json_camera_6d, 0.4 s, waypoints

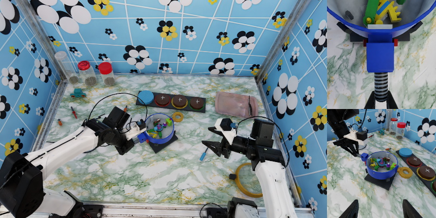R 167 100 745, -83 -19 53, 49 -72 50, 58. L -140 151 856, 32 36 88, 57 67 -48, 15. Camera 884, 1 -56 -83
{"right": {"position": [0.167, 0.100, 0.745], "rotation": [-0.287, -0.668, -0.687, 0.487, -0.719, 0.496], "gripper": 0.058}, "left": {"position": [-0.140, 0.151, 0.856], "rotation": [0.757, -0.653, -0.010, 0.570, 0.669, -0.477], "gripper": 0.015}}

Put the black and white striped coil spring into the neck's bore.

{"right": {"position": [0.167, 0.100, 0.745], "rotation": [-0.283, -0.671, -0.685, 0.487, -0.716, 0.500], "gripper": 0.057}, "left": {"position": [-0.138, 0.149, 0.860], "rotation": [0.757, -0.653, -0.009, 0.576, 0.674, -0.463], "gripper": 0.000}}
